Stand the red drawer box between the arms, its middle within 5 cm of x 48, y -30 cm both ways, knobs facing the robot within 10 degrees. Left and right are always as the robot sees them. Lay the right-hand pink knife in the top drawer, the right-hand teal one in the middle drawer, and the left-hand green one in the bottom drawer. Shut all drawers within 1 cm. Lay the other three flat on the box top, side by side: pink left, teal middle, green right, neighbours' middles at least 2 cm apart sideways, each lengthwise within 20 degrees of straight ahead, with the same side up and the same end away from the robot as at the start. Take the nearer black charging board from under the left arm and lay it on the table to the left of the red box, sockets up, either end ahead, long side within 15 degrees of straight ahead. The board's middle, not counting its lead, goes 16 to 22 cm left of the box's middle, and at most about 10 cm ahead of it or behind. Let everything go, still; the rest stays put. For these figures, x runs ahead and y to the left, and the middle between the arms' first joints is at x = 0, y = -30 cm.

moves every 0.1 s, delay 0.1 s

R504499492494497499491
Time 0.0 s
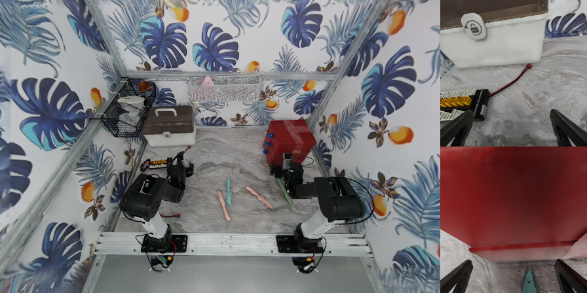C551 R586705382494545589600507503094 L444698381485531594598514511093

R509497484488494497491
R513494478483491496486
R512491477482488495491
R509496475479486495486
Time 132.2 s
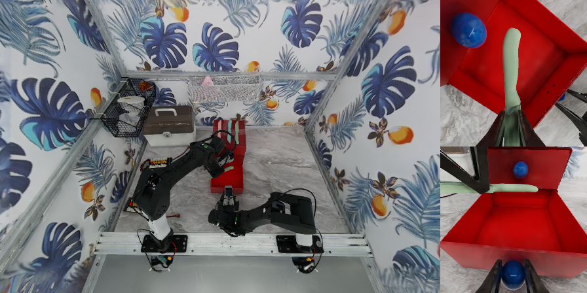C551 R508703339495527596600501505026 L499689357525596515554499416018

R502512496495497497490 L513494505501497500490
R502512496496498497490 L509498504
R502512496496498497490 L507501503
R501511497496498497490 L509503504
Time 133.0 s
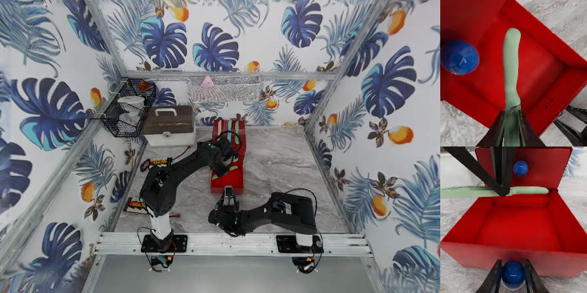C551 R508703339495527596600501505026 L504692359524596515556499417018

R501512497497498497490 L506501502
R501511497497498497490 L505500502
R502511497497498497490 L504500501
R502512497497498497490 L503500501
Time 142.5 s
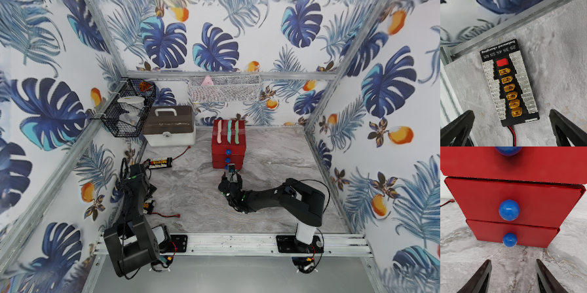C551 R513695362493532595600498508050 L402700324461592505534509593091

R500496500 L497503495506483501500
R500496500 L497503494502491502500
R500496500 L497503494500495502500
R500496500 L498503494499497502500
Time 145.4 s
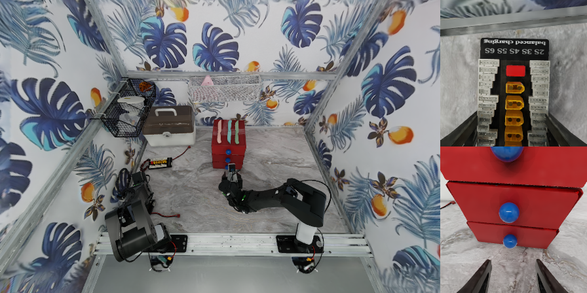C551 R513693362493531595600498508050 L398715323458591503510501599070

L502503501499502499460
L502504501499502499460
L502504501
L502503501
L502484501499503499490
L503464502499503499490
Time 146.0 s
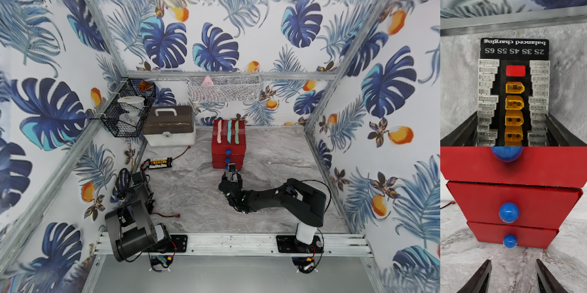C551 R513693362493531595600498508050 L398715323458591503510501599070

L512458513500509499490
L521460524501515499490
L525476520498516498490
L530489518496518498490
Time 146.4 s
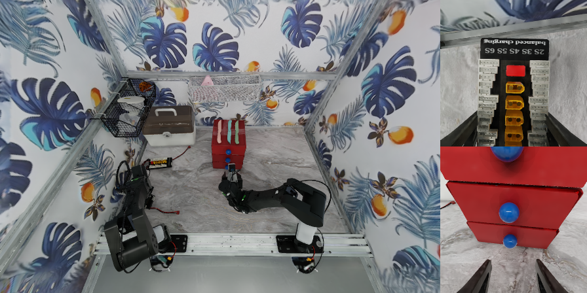C551 R513693362493531595600498508050 L401704328458590509519499598070

L531493522497519498490
L527494524499517499490
L527493529500518499490
L528494532500520499490
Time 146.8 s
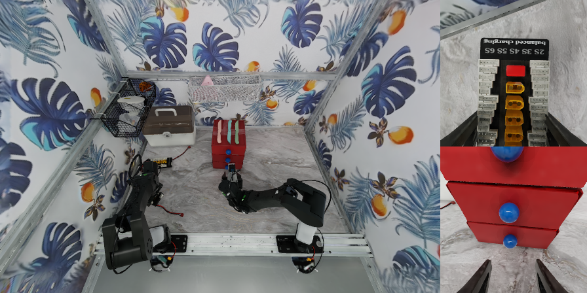C551 R513693362493531595600499508050 L410703333461591513536502593070

L525494529500518499490
L528494532501519499490
L531494535502520499490
L528494533502519499490
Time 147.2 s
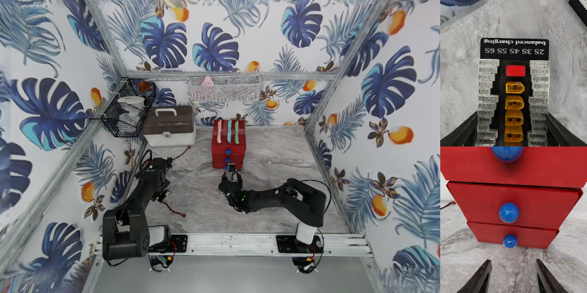C551 R513693362493531595600499508050 L417703339463591518550504587070

L530494536502520498490
L532493537502521498490
L529494534502519498490
L533494536502521498490
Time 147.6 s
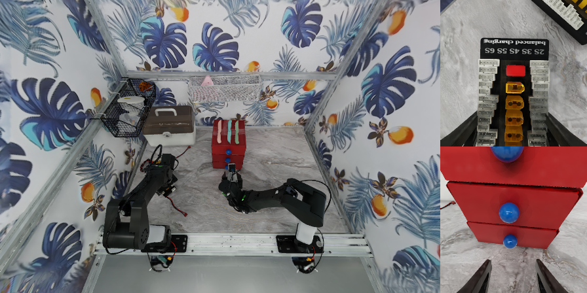C551 R513693362493531595600499508050 L426703348467591524567504574070

L534494537502522498490
L531494534502520498490
L535494536503521497490
L536493537503522497490
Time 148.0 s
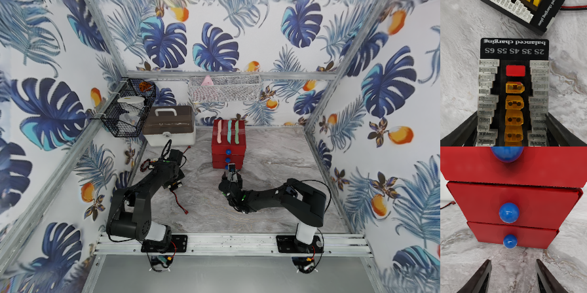C551 R513693362493531595600499508050 L434703356472592529579504561070

L533494534502520498490
L536494537502522497490
L538494538502523497490
L535494534502521497490
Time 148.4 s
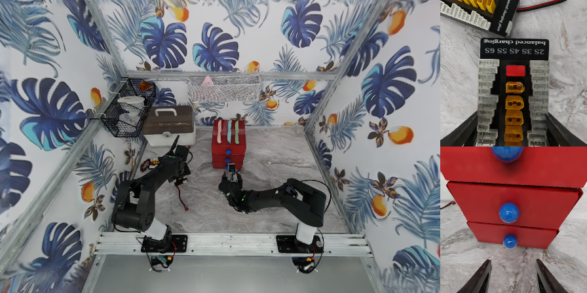C551 R513693362493531595600499508050 L442702364479592533589504546070

L537494535503523497490
L539494536503524497490
L535494533502522498490
L537494535502522497490
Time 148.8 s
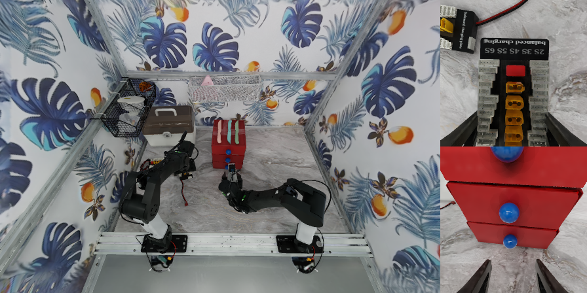C551 R513693362493531595600499508050 L451702372486592536596504528070

L535495532502521497490
L534496531502520497490
L530497525502517497490
L524500522502513497490
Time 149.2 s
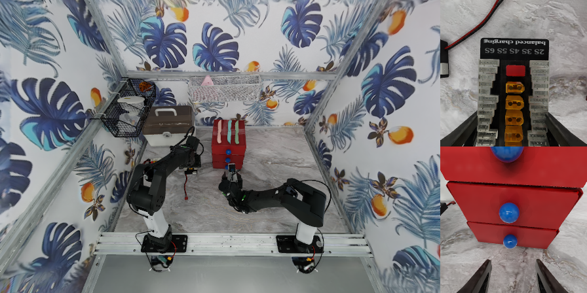C551 R513693362493531595600499508050 L458702379492592538599504512070

L518502521502510497490
L516504522503508497490
L515503521503507497490
L515501520503506496490
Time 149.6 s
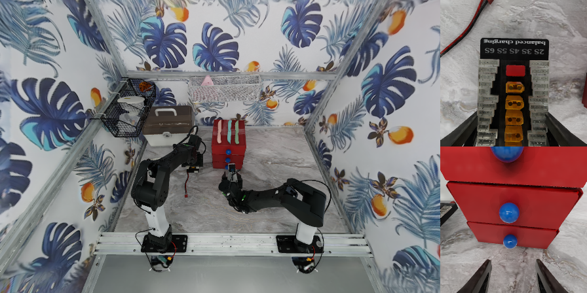C551 R513693362493531595600499508050 L461705383494593537600504505070

L514499520504505496490
L514499520504505496490
L514500520504505496490
L513500518503505496490
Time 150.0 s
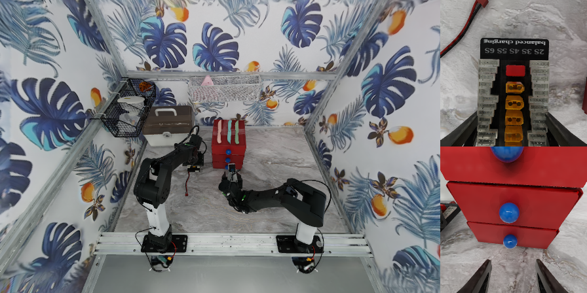C551 R513693362493531595600499508050 L462706385495593537600504503070

L513498516503505496490
L512496513503504496490
L511495513503504496490
L511495512503504497490
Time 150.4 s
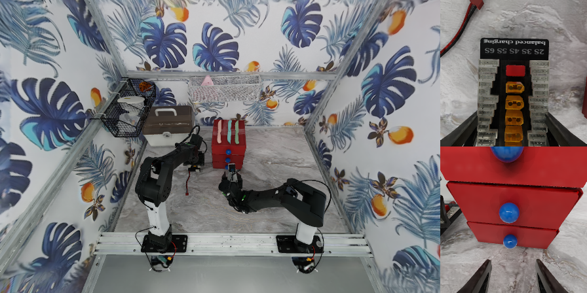C551 R513693362493531595600499508050 L463707386496593537600503502070

L511495512503504497490
L510496512503503497490
L510496511503503497490
L510496511503503497490
L510496511503503497490
L510496511503503497490
L510496511503503497490
L509497510503503497490
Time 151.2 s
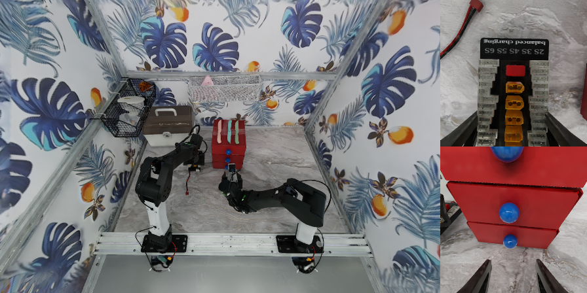C551 R513693362493531595600499508050 L463707387497593538600503502070

L507498507502503497490
L504499504
L503500502
L503500502
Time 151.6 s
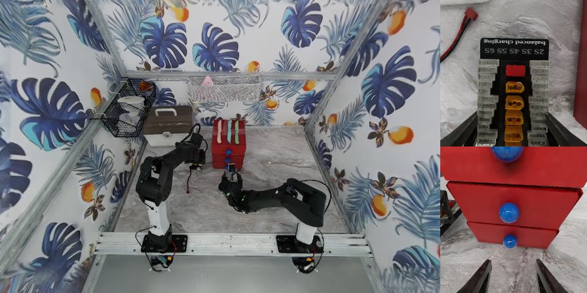C551 R513693362493531595600499508050 L465706389499592540600501500070

L502500502
L502500501
L502500501
L502500501
L502500501
L502500501
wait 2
L501511501
L501521501
L500527500
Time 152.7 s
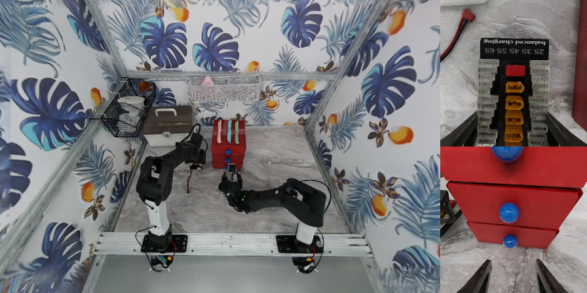C551 R513693362493531595600499508050 L465707390500591540600500499070

L499530496
L499526495
L500520497
L500513497
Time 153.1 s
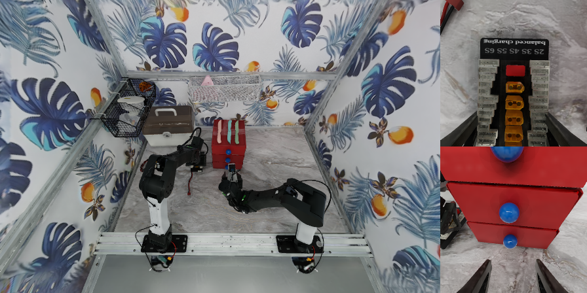C551 R513693362493531595600499508050 L465714390500592540600500499070

L499509497
L498507495499499501523
L498507494498499501523
L498508493498499501521
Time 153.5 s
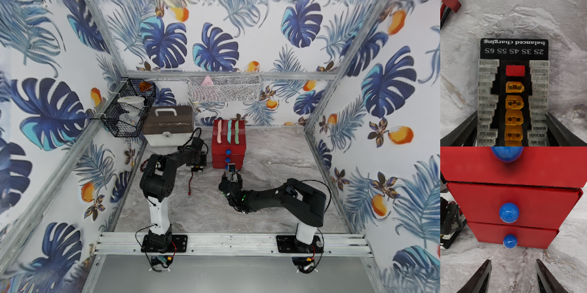C551 R513693362493531595600499508050 L466715391501591541600500499071

L496508492
L496509492497499501500
L496509491497499501500
L496509490497499501500
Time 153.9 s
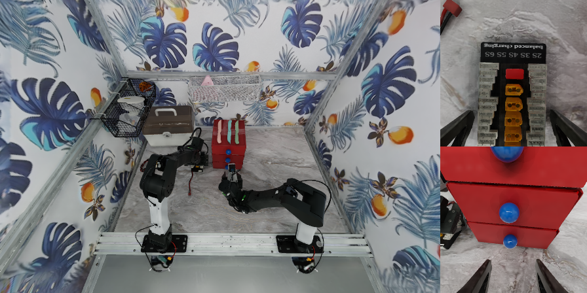C551 R513693362493531595600499508050 L466714391501590543600499499091

L496510490496499502500
L496490489496499502500
L495470488496499502500
L488455477496499502500
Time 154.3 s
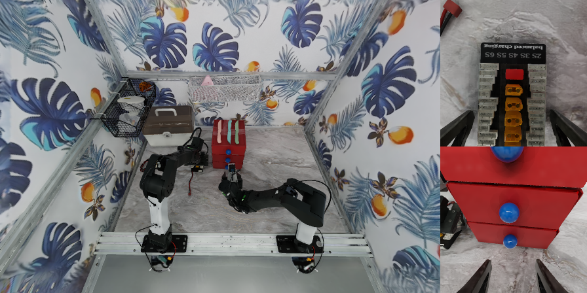C551 R513693362493531595600499508050 L466714391501591542600499499091

L481442466
L475449455
L471465450496500501500
L470486447493500502500
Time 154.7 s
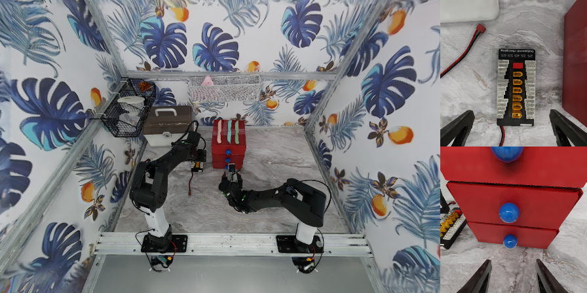C551 R513693362493531595600499508050 L463696386502589546600499499091

L477500454491500502500
L482499460492500502500
L485496465494500501500
L484495467495500501500
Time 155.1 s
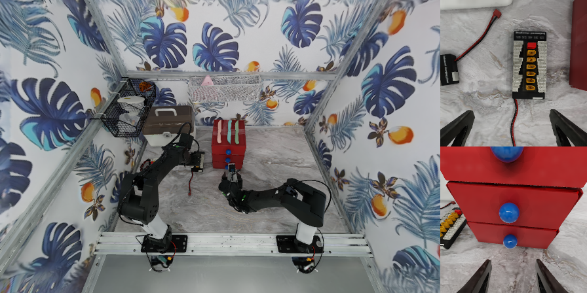C551 R513693362493531595600499508050 L457692377501590543600500499091

L485496469496500501500
L488498473496500501500
L490501475495500500500
L491502477495500500500
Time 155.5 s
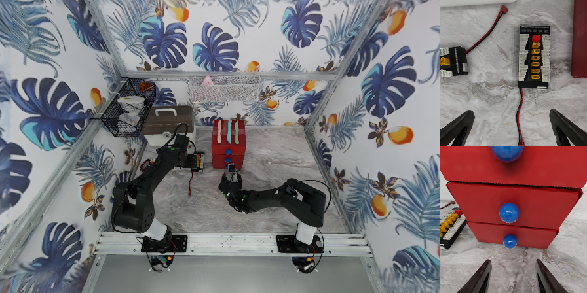C551 R513693362493531595600499508050 L454689372500590544600500499091

L490502477495500500500
L491502477496500501500
L491502477496500501500
L493503480496500501500
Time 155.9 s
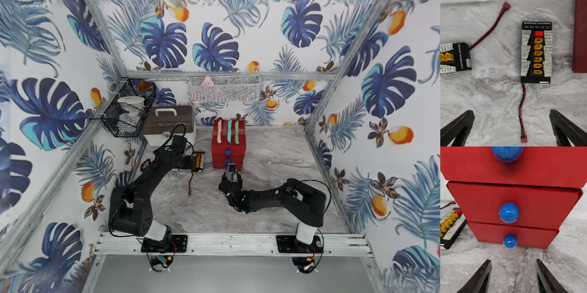C551 R513693362493531595600499508050 L452687369501590543600500499091

L493504483496500500500
L494505485496500500500
L495506485496499500500
L496505485496499500500
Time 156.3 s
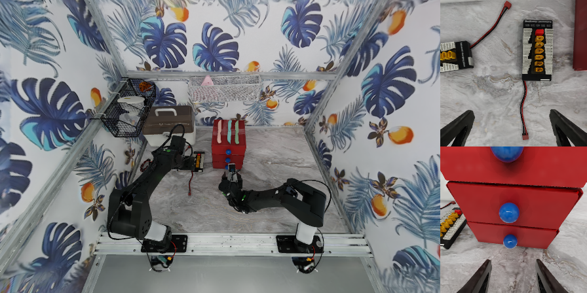C551 R513693362493531595600499508050 L451687368501590543600500499091

L496505485496499500500
L496505485496499500500
L496504486496499500500
L497505486496499500500
L497504488497499500500
L497504490
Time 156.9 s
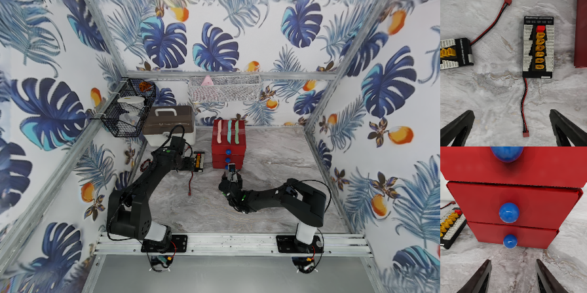C551 R513693362493531595600499508050 L451687367501591542600500499091

L497503491
L497503492
L498503492
L498503492
L497503492
L498503492
L498503492
L497503492
L498503492
L498503492
L497503492
L498503492
L498503492
L497503492
L498503492
L498503492
L498503492
L498503492
L498503492
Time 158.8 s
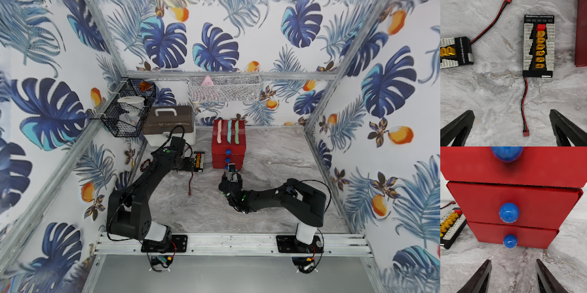C551 R513693362493531595600499508050 L451687367501591542600500499091

L498502493
L498501495
L499501497
L499501498
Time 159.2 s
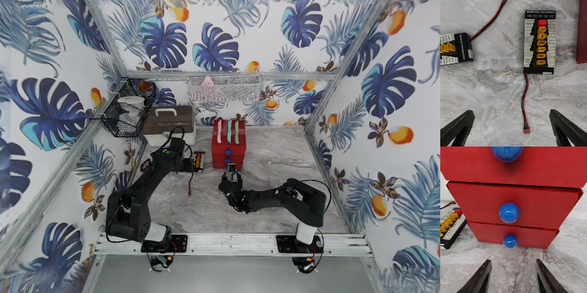C551 R513693362493531595600499508050 L451688365501591541600500499091

L499501499
hold
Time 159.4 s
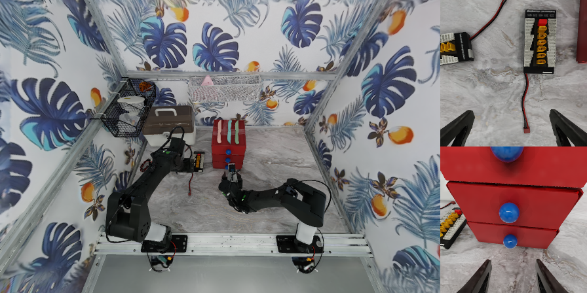C551 R513693362493531595600499508050 L451688365501591541600500499091

done
